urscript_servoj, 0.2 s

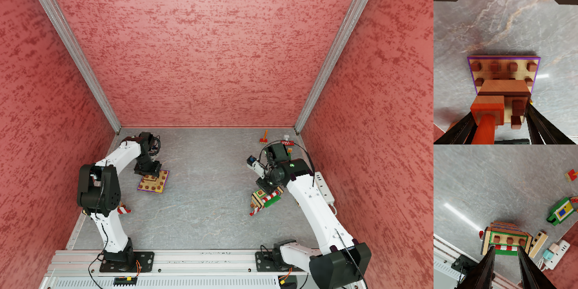R joints 14 70 70 -70 -1 -31, 249 -239 192, 33 10 -94, 68 -71 16, 37. L joints -6 111 84 -63 0 3, 359 271 65, 1 0 -100, -15 -99 0, 63. Camera -122 -36 893, 63 -1 -77, -1 -100 1
servoj([0.2368, 1.2190, 1.2228, -1.2240, -0.0217, -0.5396]) # right
rq_move(154) # right
servoj([-0.0987, 1.9329, 1.4742, -1.1080, -0.0053, 0.0535]) # left
rq_move(81) # left

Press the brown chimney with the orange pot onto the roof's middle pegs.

servoj([-0.1011, 1.9441, 1.4780, -1.1106, -0.0129, 0.0511]) # left
rq_move(118) # left
